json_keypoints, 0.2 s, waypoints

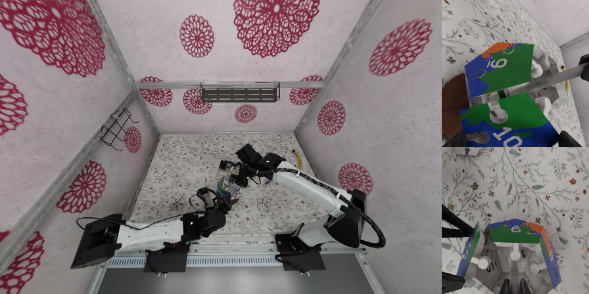R 238 8 197, 12 53 -84, 97 -22 0, 10. L 177 48 134, 82 -42 -39, -1 -69 72, 76. Camera -56 59 799, 64 0 -77, 0 -100 0
{"right": {"points": [223.8, -55.3, 297.5, 223.8, 11.5, 196.7, 252.7, 4.9, 196.6]}, "left": {"points": [78.9, 98.1, 180.7, 176.5, 14.2, 168.5, 177.8, 81.1, 99.2]}}

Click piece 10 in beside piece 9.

{"right": {"points": [221.4, -57.7, 283.4, 221.1, 1.5, 178.5, 240.6, -3.0, 177.8]}, "left": {"points": [80.8, 94.8, 182.8, 179.9, 26.2, 157.2, 180.5, 64.5, 117.1]}}
